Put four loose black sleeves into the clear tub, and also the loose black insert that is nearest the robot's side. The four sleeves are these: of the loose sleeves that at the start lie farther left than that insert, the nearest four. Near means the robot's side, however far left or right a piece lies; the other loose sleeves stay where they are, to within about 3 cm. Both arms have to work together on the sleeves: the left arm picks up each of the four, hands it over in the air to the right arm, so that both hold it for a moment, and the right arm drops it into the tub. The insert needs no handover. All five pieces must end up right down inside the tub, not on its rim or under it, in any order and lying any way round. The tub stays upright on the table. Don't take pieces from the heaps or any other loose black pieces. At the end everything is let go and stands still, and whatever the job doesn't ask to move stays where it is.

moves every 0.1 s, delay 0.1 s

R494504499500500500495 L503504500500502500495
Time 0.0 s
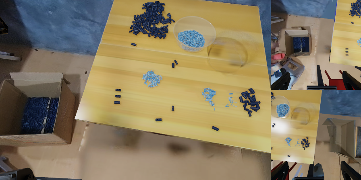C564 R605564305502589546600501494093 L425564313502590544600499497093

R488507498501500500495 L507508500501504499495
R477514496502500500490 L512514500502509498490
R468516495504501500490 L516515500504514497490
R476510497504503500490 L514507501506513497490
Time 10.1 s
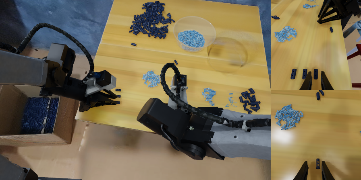C564 R525635301505576564600500492026 L482633307583555496497497400019

R506507497 L500502500
R506507498
R506507497
R506507497
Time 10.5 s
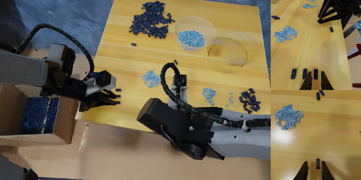C564 R525635301505576564600500492026 L482633307583555496497497400019

R503506498497498499500 L499505500501500503500
R500505499495497500500 L498507500501501506500
R499505499495497501500 L498507500501501506500
R499506499494496501500 L496510501502500508500
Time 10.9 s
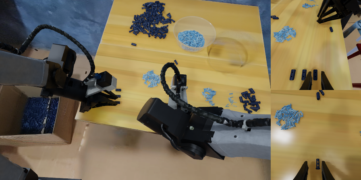C564 R525636302505577564600500492026 L483634307583556495497497400019

R499507499493495501500 L495511503503500510500
R499507498493495500500 L495511502503500510500
R499506498494496501500 L495510502502500509500
R498504498495496500500 L495507502502500506500
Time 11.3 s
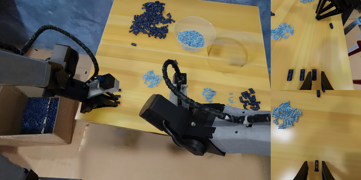C564 R526637302504579561600500494026 L483636307580560495496498400019

R499503499497497500500 L496504503502500504500
R499502499497497500500 L496503503502500503500
R499503499497498500500 L496503502501500503500
R499503499497498500500 L496503502501500503500
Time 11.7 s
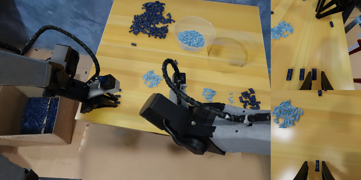C564 R526637302503580561600500495026 L483636307580560495496498400019

R499503499498498501500 L496503503501500503500
R499503499498498501500 L496503503502500503500
R500503498497498500500 L496503503502500503500
R501504498497498500500 L497502504502500503500
R501503498497498500500 L496502503502500503500
R500503498497498500500 L496502503502500503500
R500503498497498500500 L496502503502500503500
R500503498497498500500 L496502503502500503500
R500503498498498501500 L497502504502500503500
R500503499498498501500 L497502504502500503500
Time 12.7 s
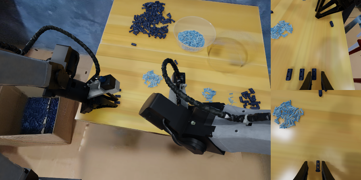C564 R525637302503579561600500495026 L482636307579561495496498400018

R500503498497498500500 L498501503502500503500
R501504498497498500500 L498501503
R501504498497498500500 L498500503
R500503498497498500500 L498501504
R500503498497498500500 L498500503
R500503498497498500500 L498501503
R500503498497498501500 L498500504
R500503498498498501500 L498500504
R500503498498498501500 L498500503
R500503498497498500500 L498500503
R499503498497498500500 L498500503502500500500
R498503498497498501500 L498499502501500499500
R497504498496497501500 L498499502
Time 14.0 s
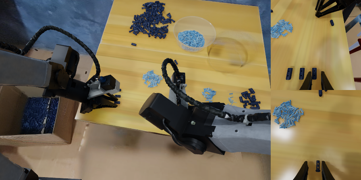C564 R525636302503579561600500495026 L482637307579561495496498400018

R497505498495496501500
R497505497494496501500
R498505498495496501500
R498504498496497501500
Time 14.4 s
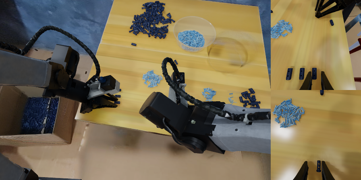C564 R525637302502581559600500497026 L482637307579561495495499400018

R499503499497497500500
R500503498497498500500
R500503498498498500500
R500503499498498500500
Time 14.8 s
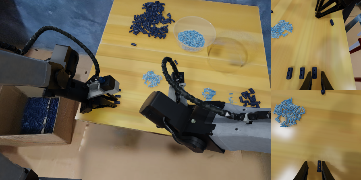C564 R525637302502581559600500497026 L482637307579561496495499400018

R499503499498498500500
R500503498497498500500
R500503498497498500500
R500503498498498500500
R499502499498498500500
R499502499498498500500
R500502499498498500500
R499502499498498500500
R499502499498498500500
R500502499498498500500
R500501500499499500495 L500500500500500500495
R500500500500500500495 L500500500500500500495
R500500500500500500490 L500500500500500500492
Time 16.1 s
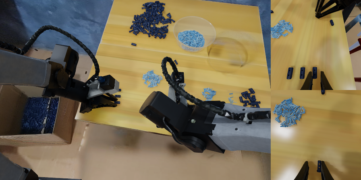C564 R525637302502581559600500497022 L482637307579561495495499400014

R500500501500500500490 L500500500500500500493
R501500501500500500491 L500500500500500500494
R501500501500500500493 L500500500500500500495
R500500500500500500495 L500500500500500500495
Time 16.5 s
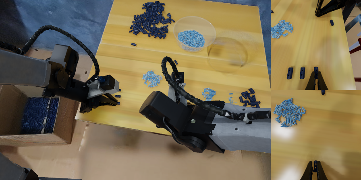C564 R525637302501581559600500497007 L482637307579561495495499400007

R501500500500500500495 L500500500500500500495
R501497501500500500495 L500497500500500500505
R501494501500500500495 L500494500
R501485503500498500505 L500485502
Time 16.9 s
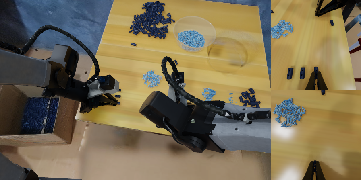C564 R525637302502581559600500497007 L482636307579561495495498400007

R501476504500496500500 L500477504500500499500
R503468509501491501500 L501465512501500496500
R504461514501486502500 L501456518502500493500
R505464517500483502500 L502456524501500491500
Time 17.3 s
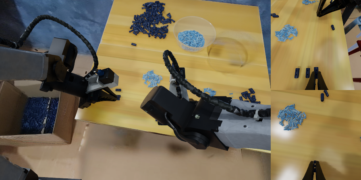C564 R526630305500580560600499501007 L482629311581559496496499400007

R504471518499481501500 L503460526500501491500
R502476517499479500500 L504464526499501490500
R497483510499483501500 L503480515497501493500
R496481513500482502500 L504486515495501493500
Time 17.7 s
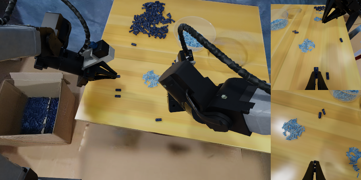C564 R530624311495581558599497513007 L483617323586551498496503400007

R495478518500481504500 L505487521495501493500
R498475524501479505500 L506483532497501492500
R499473529502478506500 L507483537498501492500
R497474529503475506500 L509485535498501492500
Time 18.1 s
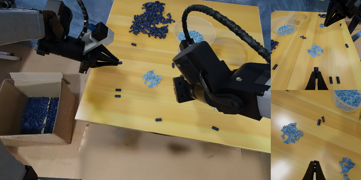C564 R534621318488582555597497525007 L485613333589545497496501400007

R495475528503475506500 L510488533497501492500
R495476532503473506500 L513492530497501495500
R496479535503471505500 L515495528496500497500
R496487529502473504500 L514497521496500498500
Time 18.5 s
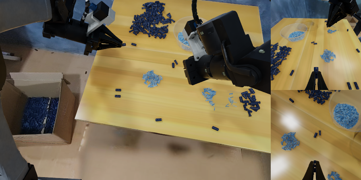C564 R537614330476581554591500541007 L487610346592540497495503400007

R498493527501472503500 L516500513496500499500
R498496527500470503500 L519503507496501500500
R497494524501473504500 L518504504496501500500
R500494527501473504500 L515504503
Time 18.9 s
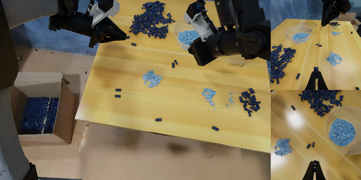C564 R541613343465581548580500559007 L491610350592539495495500400007

R500496526501471504500 L510504502
R497496523501473504500 L508503502
R501500523501473504500 L507503501
R502502522500472505500 L507503500
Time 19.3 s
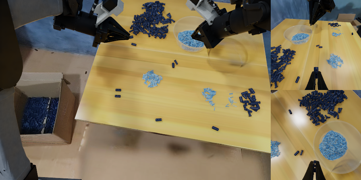C564 R544613355457581540567499574007 L492610350592539496496499400007

R498501516500476505500 L506503499
R500504514500477505500 L506503499
R499505509499477505500 L506503499
R497503510500479506500 L506503499
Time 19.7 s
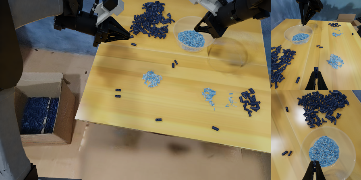C564 R546615363451580534555499583007 L492610350592539496496499400007

R497506507499483506500 L506503499
R498507502498487506500 L505503499
R497506502498490506500 L506503499
R496504501499491506500 L505503499
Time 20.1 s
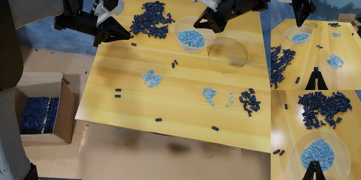C564 R548618368448581529547499588007 L493610350592539495495499400007

R496503501499493506500 L503502500
R496503500499494506500 L503503500
R495504500499495507500 L503502500
R495505499499495507500 L503502500
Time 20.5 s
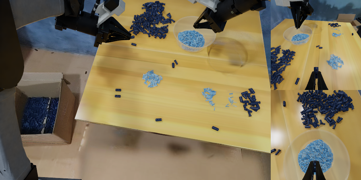C564 R548620369448581527545499589007 L493610350592539495495499400007

R495505499500495507500 L503502500
R495502499500496507500 L503502500
R494499499501496507500 L503502500
R494498499501496507500 L503502500
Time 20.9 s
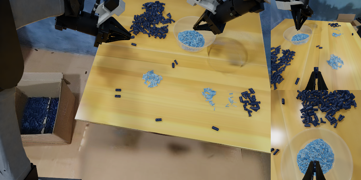C564 R549622369447581526544500590007 L493610350592539495495499400007

R494498499500496506500 L503502500
R494499498500496506500 L502502500
R494499498500496506500
R494498497500496506500
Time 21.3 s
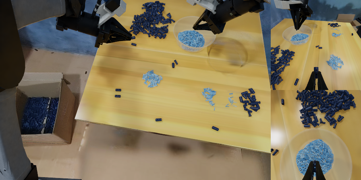C564 R549622370447581526544500590007 L494611350592539495495498400007

R494498497500496506500
R494498497500496506500
R494498497500496506500
R495498497500496506500
R495499498500496506500
R496500498500497505500
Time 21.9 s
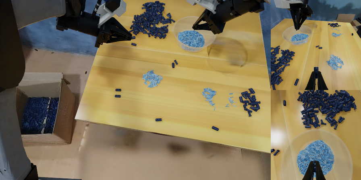C564 R548621369445580526543500590007 L494611350592539495495498400007

R497500498500498504500
R497501498500498503500
R497501498499498503500
R497502498499498503500
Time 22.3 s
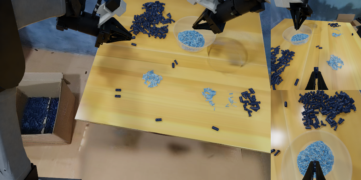C564 R548621370444579526542500591007 L494611350592539495495498400007

R497501498499499503500
R497501498499499503500
R497501498499499503500
R497501498499499503500
R497501498499499503500
R498501498499499503500
R499501498
R500502499
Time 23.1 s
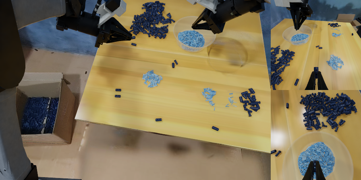C564 R547621369442578525541501591007 L494611350592539495495498400007

R500503499
R500503499
R500503499
R500502499
R500502499
R502508504
R504514509
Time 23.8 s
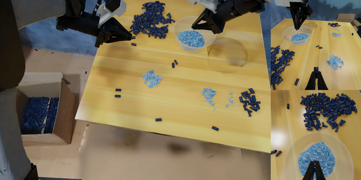C564 R547621369442578525541502591007 L494611350592539495495498400007

R504518510500501500500
R504517509
R501510506
R500508504
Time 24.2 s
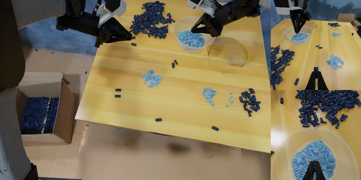C564 R548627372442578525542503591007 L494611350592539495495498400007

R500508501501500500514
R500508500500500500512
R500506499499500500508
R500504499
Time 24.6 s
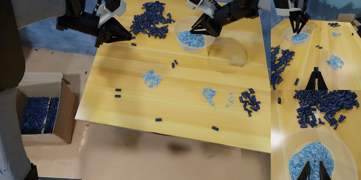C564 R548628372442577526542502591018 L494611350592539495495498400007

R500504499
R500503499
R500502499
R500502499
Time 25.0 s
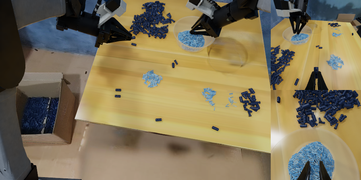C564 R548629372442577525542502591018 L494611350592539495495498400007

R500495499
R500488499
R497475496500499501500
R493462495501498504500
R485453489503495510500
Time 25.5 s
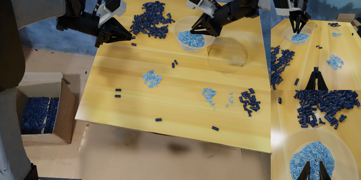C564 R547626372440577524541504591018 L494611350592539495495498400007

R477443484505492516500
R469441479507490520500
R463444475508489522500
R469456481508491518500
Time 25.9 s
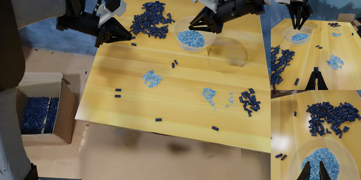C564 R542616366427565521534508594018 L494611350592539495495498400007

R464464481508491518500
R458468479508490520500
R464471482507492517500
R463469484509491517500
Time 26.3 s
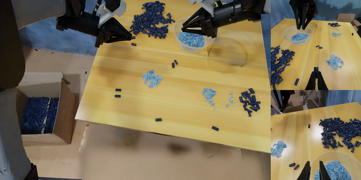C564 R533615360417554516526511596018 L494611350592539495495498400007

R463467485510492518500
R462470483510492519500
R460472483510491519500
R461472487510492518500
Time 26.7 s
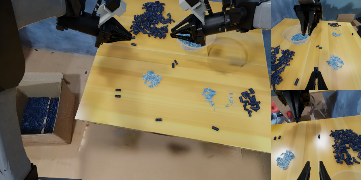C564 R523615355409540512518511598018 L494611350592539495495498400007

R464472489510492518500
R467476491509493517500
R469481491508493516500
R471488493507494513500
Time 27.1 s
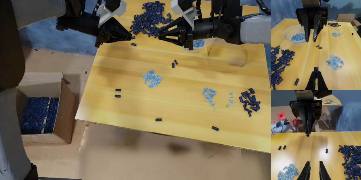C564 R514611352403525508510506599018 L494611350592539495495498400007

R474496493504495510500
R479498494503497507500
R483498496502498505500
R485497497502499503500
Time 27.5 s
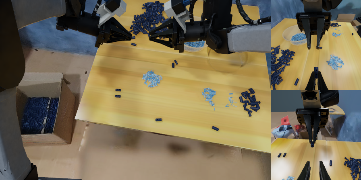C564 R507611351402517505505503600018 L494611350592539495495498400007

R486499498
R486500498
R486500498
R487500500
